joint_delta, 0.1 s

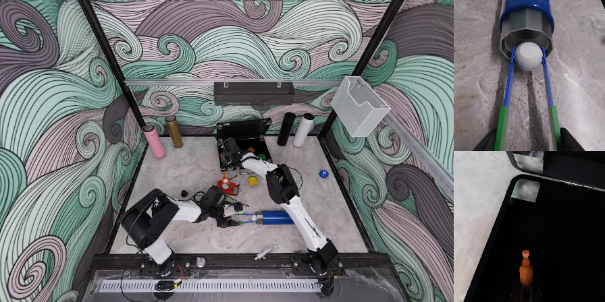R joints 37 154 128 -22 8 10, 557 62 31, 64 27 -71, 38 -92 -1, 8. L joints -41 94 29 13 36 36, 182 16 34, -1 -77 -64, -100 0 1, 53. Camera -131 56 876, 65 0 -76, 0 -100 -1

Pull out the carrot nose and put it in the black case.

R500498499501499501492 L488511513508491486490
